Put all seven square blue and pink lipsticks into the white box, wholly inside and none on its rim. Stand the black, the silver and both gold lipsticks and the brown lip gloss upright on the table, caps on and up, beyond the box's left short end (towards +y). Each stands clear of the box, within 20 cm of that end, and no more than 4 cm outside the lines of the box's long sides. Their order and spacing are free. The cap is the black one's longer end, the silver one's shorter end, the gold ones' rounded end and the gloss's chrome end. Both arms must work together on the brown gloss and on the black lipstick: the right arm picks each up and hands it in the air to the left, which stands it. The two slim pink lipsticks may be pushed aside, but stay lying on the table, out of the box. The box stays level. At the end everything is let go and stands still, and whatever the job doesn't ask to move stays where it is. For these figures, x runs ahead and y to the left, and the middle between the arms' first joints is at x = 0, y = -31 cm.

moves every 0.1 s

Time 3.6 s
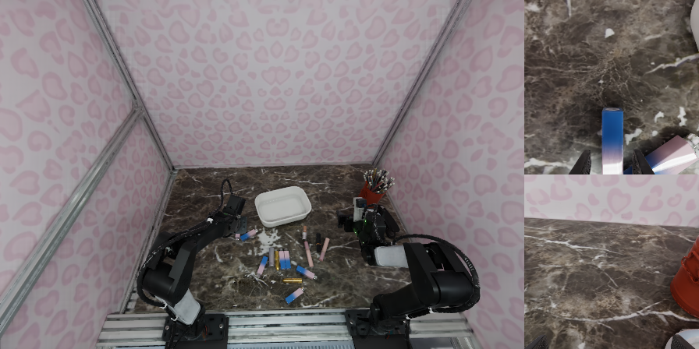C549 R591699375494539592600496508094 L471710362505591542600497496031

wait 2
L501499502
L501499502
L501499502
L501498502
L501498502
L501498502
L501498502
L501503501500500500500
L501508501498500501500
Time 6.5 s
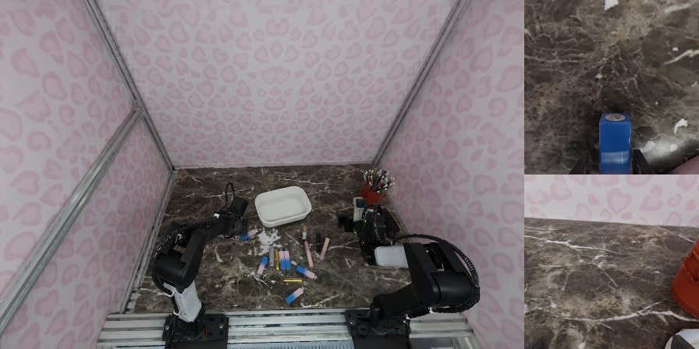C549 R591700375494539592600496508093 L470719362501594534600500496030

R479511475489489498495 L501500500500500500495
R462528443474478496490 L501500500500500500490
R447543416461469494490 L500500500500500500490
R443541407460466491490 L499488497499500500490
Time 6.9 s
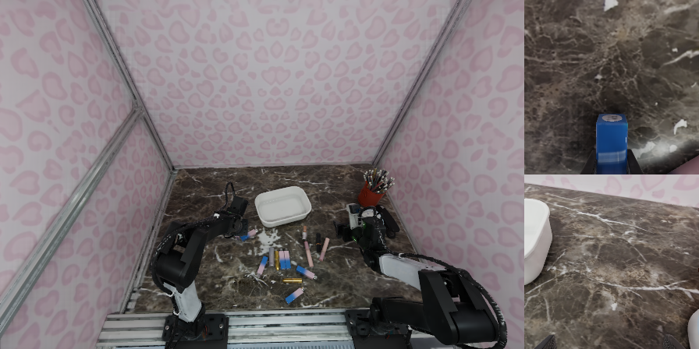C549 R581702362480555581596495527080 L470719362501594534600500496019

R445537407462466489490 L498476495498499501491
R450527414468468487490 L505460497494492502495
R452516423474470486490 L513446499491485503495
R449504434481470486490 L527443511493480504495
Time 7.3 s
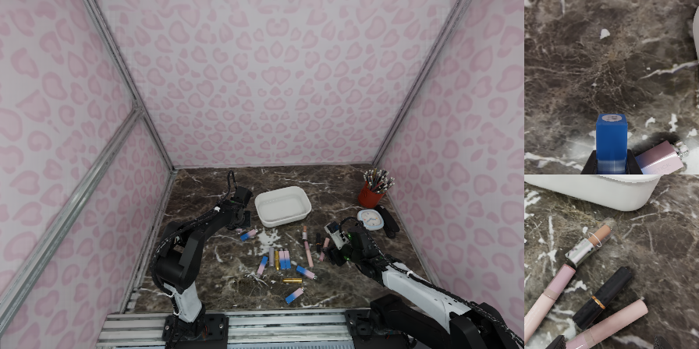C549 R561708337462577552579498561065 L475705367500595532600499503019

R447497441486470486490 L532454514492475505505
R447495447490471488490 L539482522493476505500
R446495452492473490490 L545498531496477505500
R465508467494483492490 L544518533500483503500
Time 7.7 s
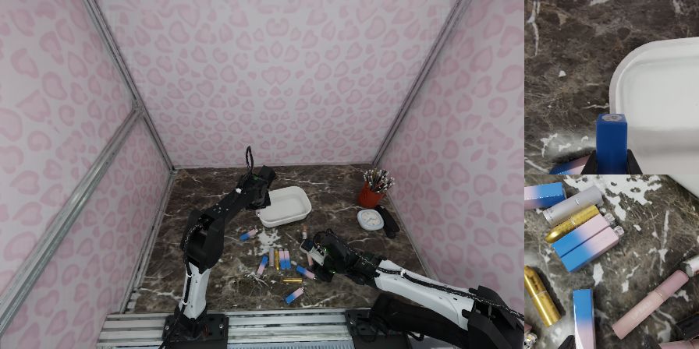C549 R541707319456585529551497586050 L494696381496595532598497522019

R482518481496491494490 L542530533503489502500
R497516494498499496490 L522544516501494503500
R500508500500501498490 L508551507499497504500
R499501501501501500490 L500545503500498503500
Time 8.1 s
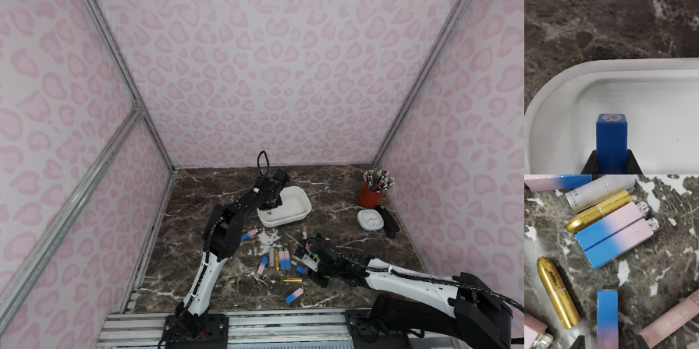C549 R539711316459588524547498588036 L503710386493595531596499527019

R499500500501501501494 L501538507502498502500
L501524508503499501500
L500513506503499501500
L498506502
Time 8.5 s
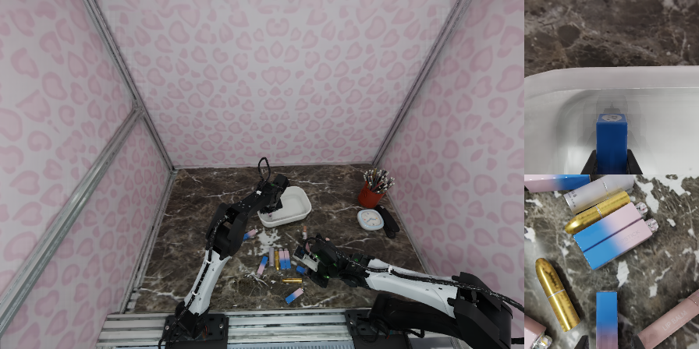C549 R539711316459588525547498588032 L504717388493595532596498528019

L497504500
L495504499
L495505498
L496504498
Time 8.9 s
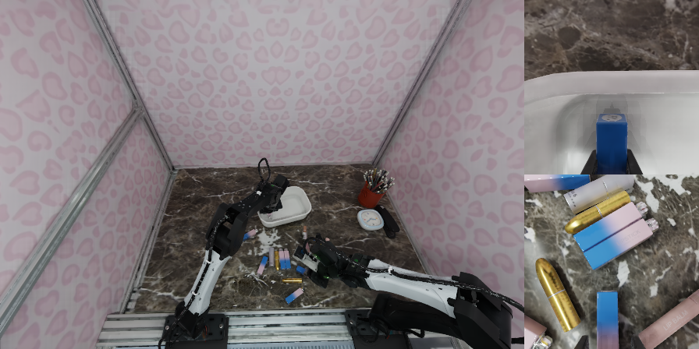C549 R539711316459588525548498588032 L504718388492594532596498528019

L497502499
hold
hold
hold
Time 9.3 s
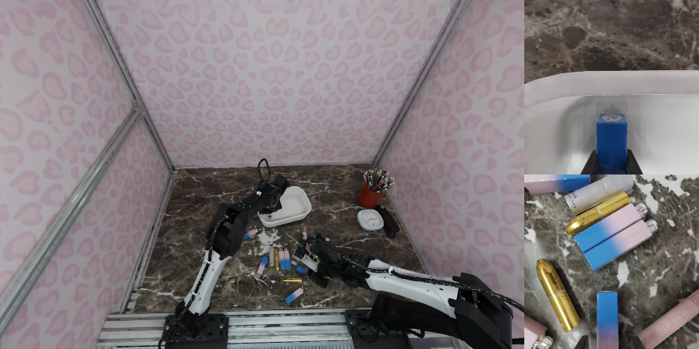C549 R539711316459588525548497588032 L503718388491594533596499528019

hold
hold
R500506500498499497500 L501499500500500500514
R500512500496498494500 L501499500500500500510
R500517500495498492500 L500489498499500500506
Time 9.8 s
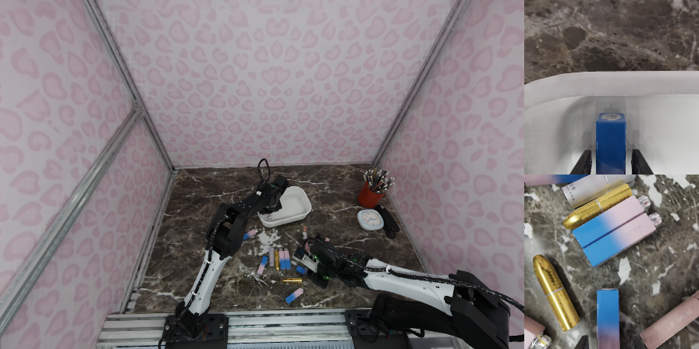C549 R540714316462590523548498588032 L503718388491594533596499529030

R498516501495498492500 L499479497
R496510503497498495500 L500467497
R495507504497498496500 L500457498499500500500
R496505503498498497500 L498449496499503500500
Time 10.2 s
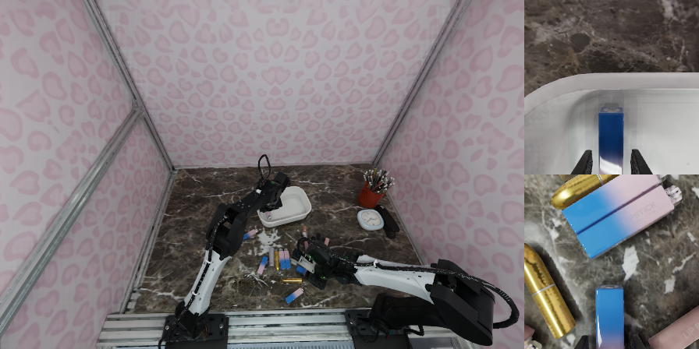C549 R540719315468593518547500588032 L503712389490594532596500529029

R496504504498498497500 L495444492498506500500
R496501504 L484450483497515500500
R496500504 L476452478498523499500
R497499503 L460458466497529498500
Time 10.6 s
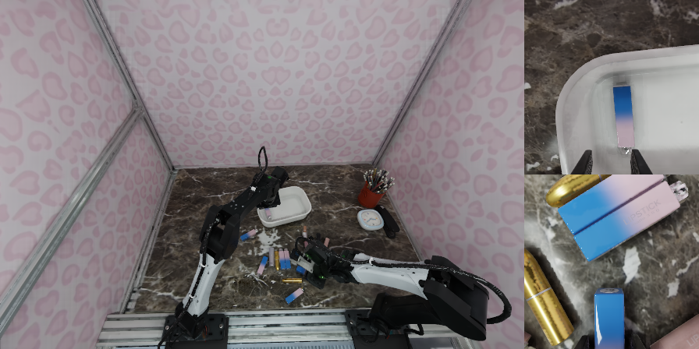C549 R540720315469594517547500588032 L499701383492595529599503516029

R497499503 L448465463497532498500
R497499503 L440471459497530498500
R497499503 L440475458497529497500
R498499502 L443477460499523496500
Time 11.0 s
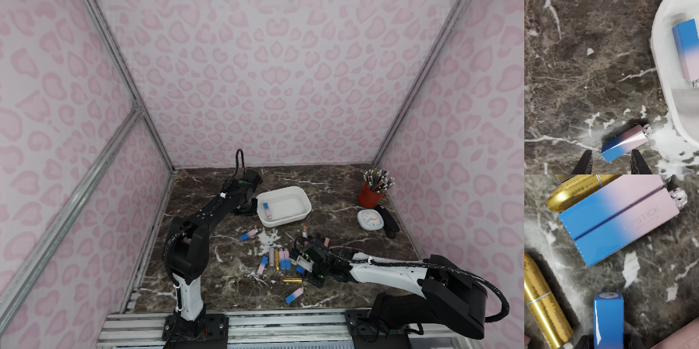C549 R539719316469594517546500589032 L477694367498597524600504493029

L444478463500517496500
L458482472501514496500
R502501500 L471485478502515496500
R502501499 L488491487501513496500
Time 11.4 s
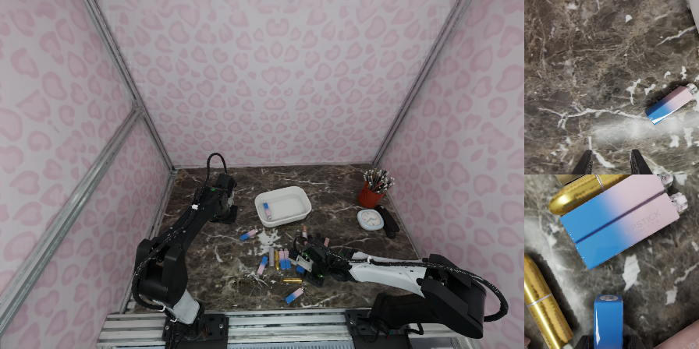C549 R539719316469594517546499589032 L461690358501597524599503483029

L498494492500510497500
L503494498500507497500
L503494498500505497500
L503494498501503497500
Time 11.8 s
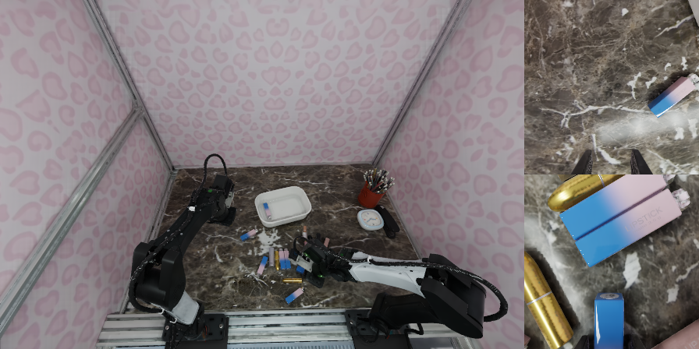C549 R539720316470594516545499589032 L461690357503597523598503478029

L502494499501503497500
L501494499501502497500
L500495499
L500496500
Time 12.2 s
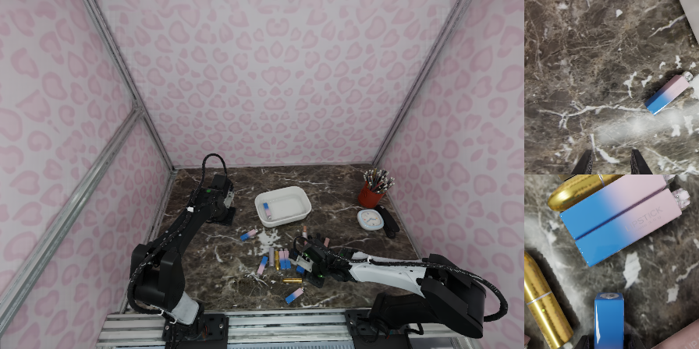C549 R539720316470594516545499589032 L461689357506597524597500476029

L501498500
hold
hold
hold
R500500500500500500495 L506504501502507500500
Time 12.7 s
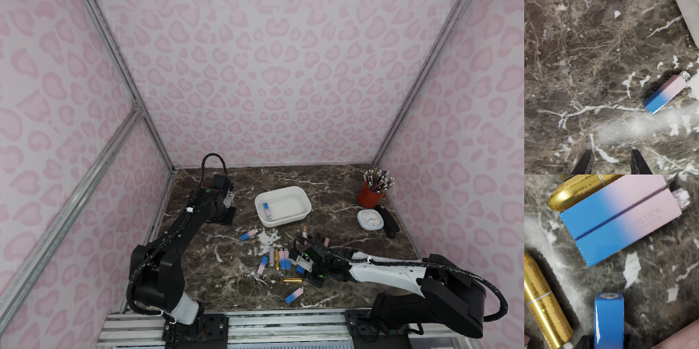C549 R539720316470594516545499589031 L462688357506597524597500475029

R500499500500500500495 L513509503503514499500
R500500501500500500490 L529515508509531497500
R500500501500500500490 L542519514515545496500
R501486500500500500490 L550525511517551495500
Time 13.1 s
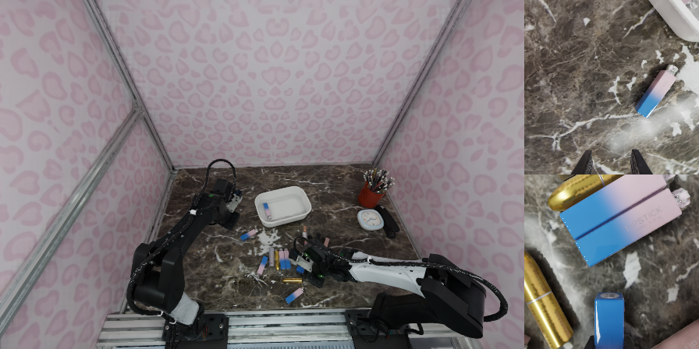C549 R539719316470594516545499589019 L468694357515595526587500450029

R503473498499500499490 L551527509517551495500
R504460515498508497495 L544532503513544496500
R505454530496515496495 L539536499509537497500
R505458550494523495495 L528537500506526498500
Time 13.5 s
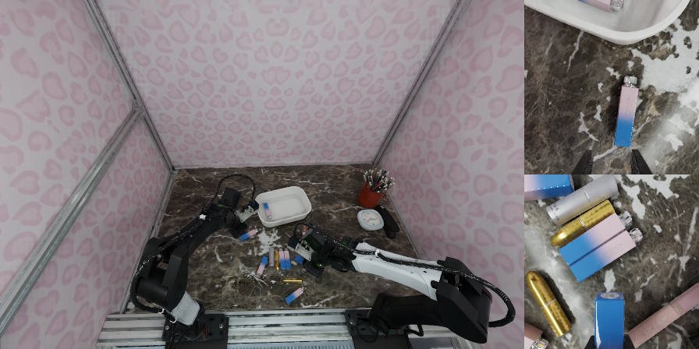C549 R537705324470594519553500585019 L479703355528592525560504420029

R505466559493527494505 L520535502505517498500
R503476566493530494500 L513522505504509498500
R500479570495531496500 L510512505504505498500
R497485574497532497500 L509506504503504498500
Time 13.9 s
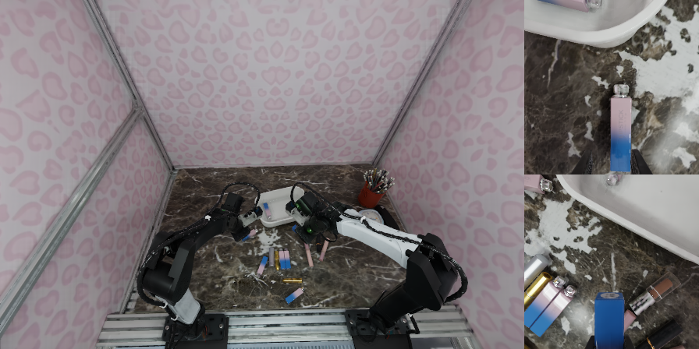C549 R534694349478595524576501566019 L481709356531592526553506415029

R496490577498532498500 L508506501501503499500
R495500579500532499500 L507506499
R494506581502531501500 L507506499
R494524570503525501500 L505506499
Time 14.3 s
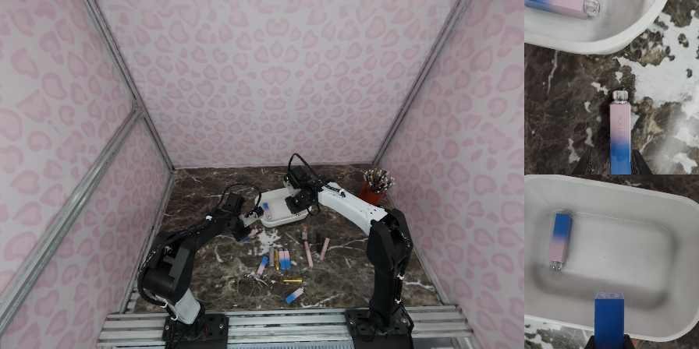C549 R529693377485594531592501540019 L482709356532591526551507414029

R492538561503519502500 L503506499
R497554533500511499500 L501503499
R500562515499506498500
R499553508
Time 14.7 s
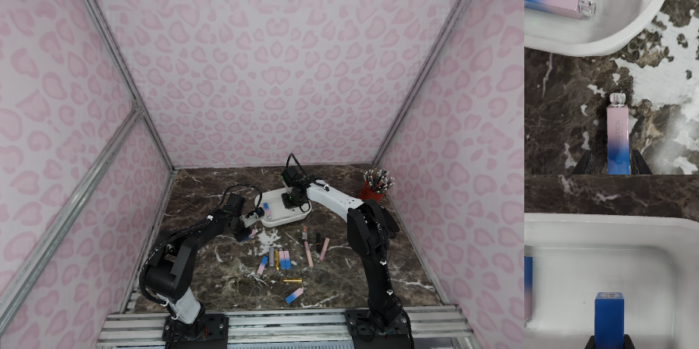C549 R529709387490595531596500529019 L482710356532591526550506414029

R498546510502502500500
R496529512503502501500
R498518509503501501500
R499509506
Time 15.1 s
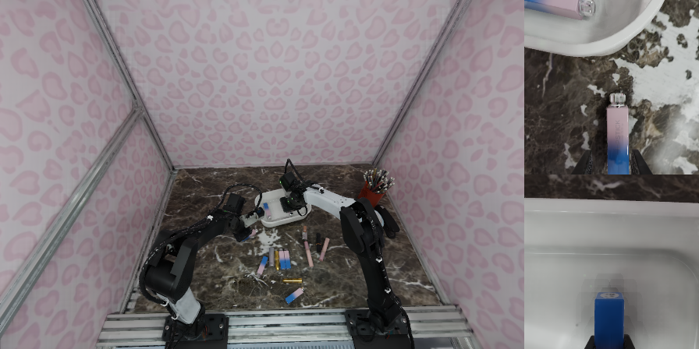C549 R528716389489594532596501529019 L482710356532591526550506414029

R501508503
R501509501
R502509500
R502508500
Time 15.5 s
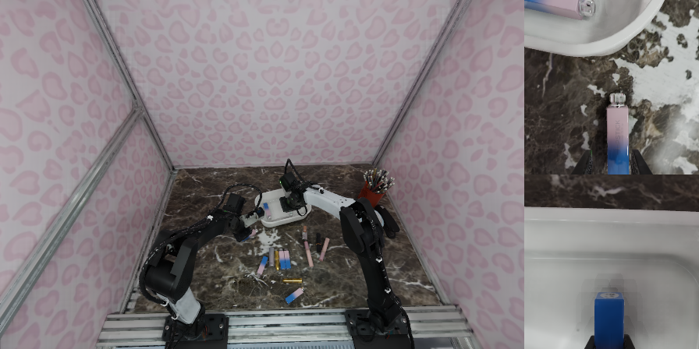C549 R527716390489594533596501529019 L482710356532591526550506414029

R502507500
R501505500
R501503500
hold
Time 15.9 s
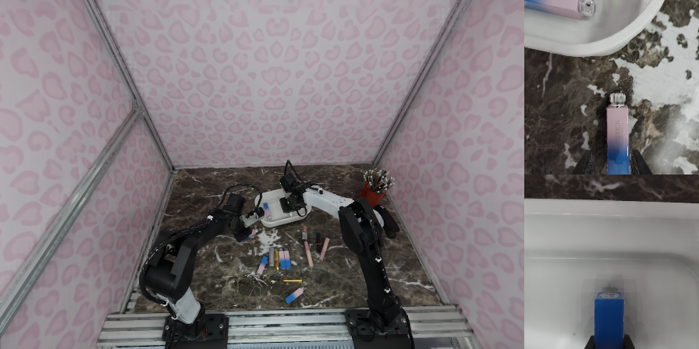C549 R528718390490594533596500529019 L482710356532591526550506414029

hold
hold
R500500499500501500514 L500502499499499500500
R500500499500500500509 L500504498498497499500
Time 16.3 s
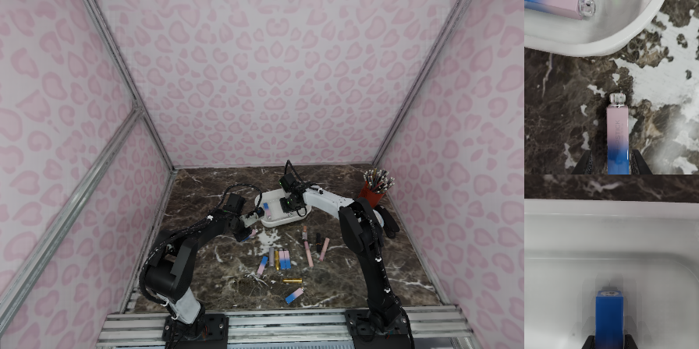C549 R528718390490594533596500528026 L482710356532591526550506414029

R501490498499500500505 L500509497496497500500
R502479497 L500513497495497500500
R502466496 L501516498494497501500
R501452498 L501515500495497501500
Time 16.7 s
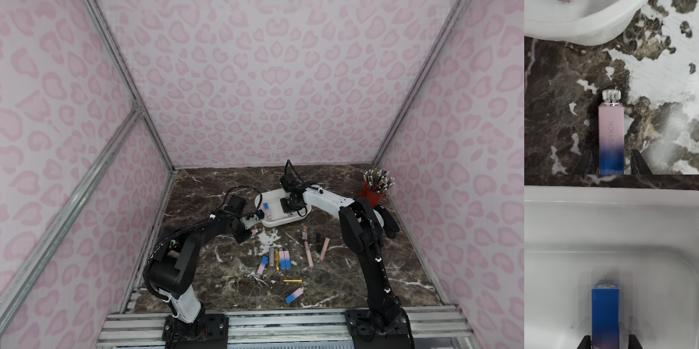C549 R529717389491595531596500528028 L482715355531593521551502414029

R509444489500502501500 L501512501496498501500
R519440478499505502500 L501509504497498500500
R536442459497507502500 L502505505
R550448447496510502500 L502502507499498499500
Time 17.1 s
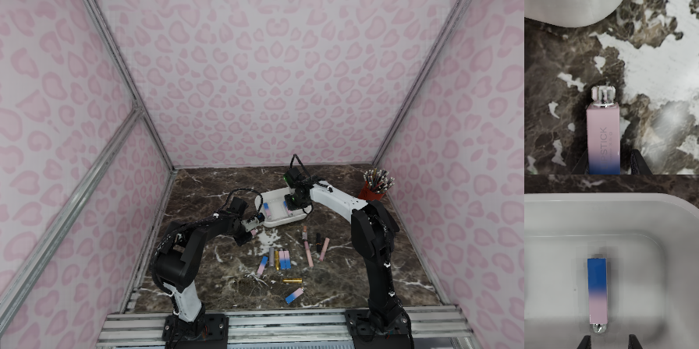C549 R535704382493595529597500524028 L482720353529594516551499414029

R556456443496510501500 L502498508
R553461446497509502500 L502497508
R540468457498507502500 L502496507
R530474464497505503500 L501497507
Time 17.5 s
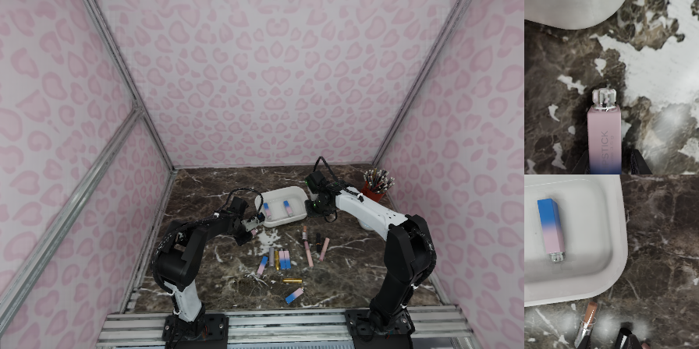C549 R552695368496596527599500514028 L482720354529594516551498414029

R515482478498502503500 L501497507
R506489485498500502500 L501496507
R500491490 L501497506
R499491491 L501497504
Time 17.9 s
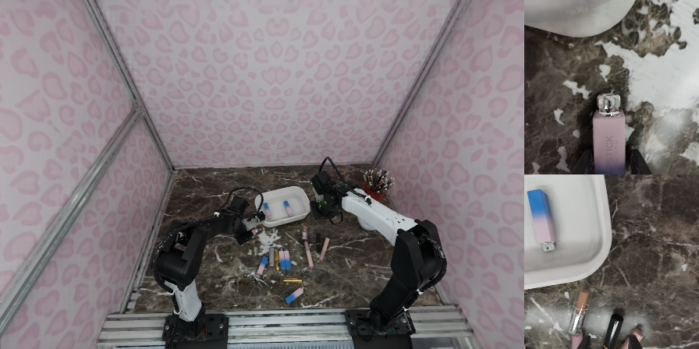C549 R555693365497596526599500512028 L483720355530594516552498414029

R499491492 L501499502
R500491493
R500491494
R500492496
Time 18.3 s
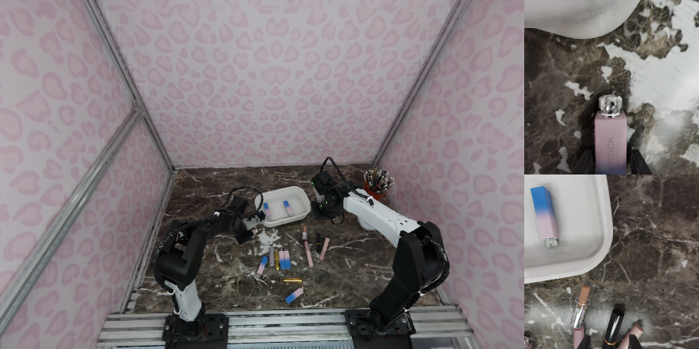C549 R555691364495597526599501512028 L483719355530594516552498415029

R499496497
hold
hold
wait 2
R496501488500492500500 L500500500501500500495
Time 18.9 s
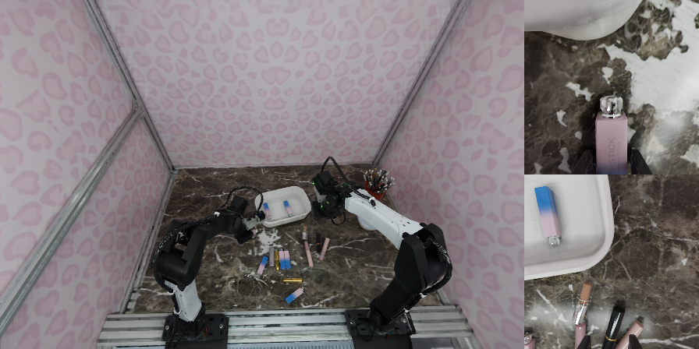C549 R555691363495597525599502513028 L483719355530594517552498415028

R491501474500483500500 L500499500501500500495
R481500450501463501500 L499500499500500501490
R469496435503446502500 L499500499500500501490
R463496425505437503500 L498489497499500501490
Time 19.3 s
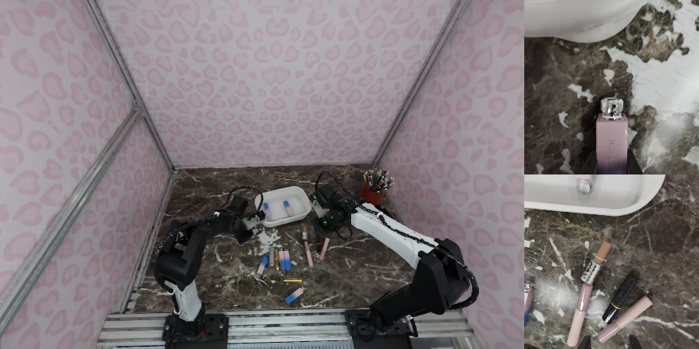C549 R552692345488597521590502544028 L483719355530594517552499415019

R462498423506435504500 L497478495498500501491
R462503426507435504500 L495463493497498502495
R461505429508435505500 L495450492496496502495
R458507438510434507500 L494439493491479507495
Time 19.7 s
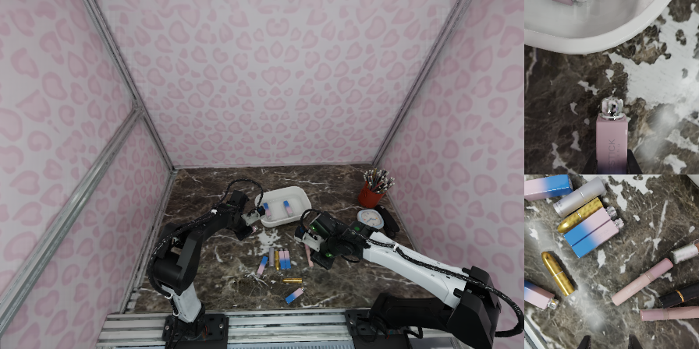C549 R542693319473596512544501590028 L483709356529594516555497417019

R455509444512433510500 L493436492484463511505
R455514455513435511500 L506448508486448512500
R455517462514436513500 L516463521489438511500
R464523468510446510500 L523491531493435510500
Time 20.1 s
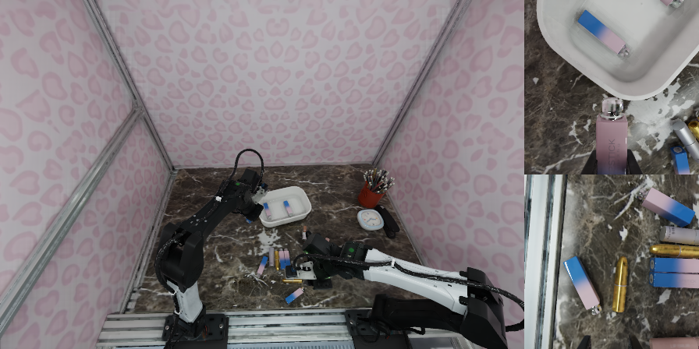C549 R532699303462593500484493598028 L491689365518596521585495448019

R473530470505455506500 L525507536496435508500
R480534477503467504500 L525519536502437506500
R483534485503476505500 L526524538507439505500
R485521493502484506500 L528534534509450503500
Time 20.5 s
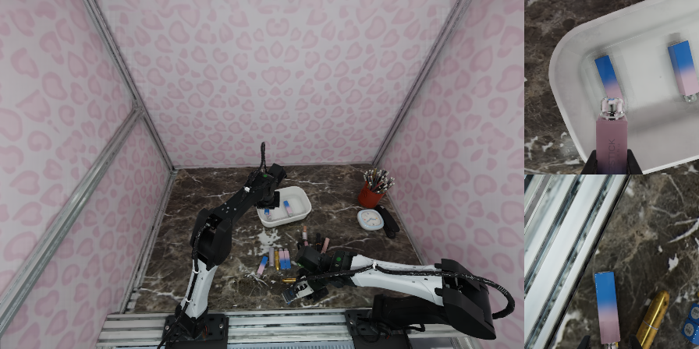C549 R530710297464593491455491589028 L505696379502596527600497501019

R486509497502490506500 L531540532510461502500
R486500498501493505500 L519548519506475504500
R490500497500495504500 L509550512504485504500
R493501496499496502500 L501542510504492504500
